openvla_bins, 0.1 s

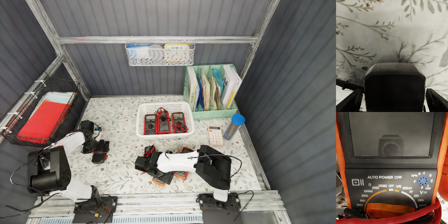R -30 339 816, 9 49 87, 90 33 -28, 74. L -410 230 905, -2 50 87, 100 -4 4, 85. Camera 873, 0 -63 -78

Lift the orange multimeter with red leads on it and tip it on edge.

126 125 122 128 127 128 99 129 124 122 127 129 127 254
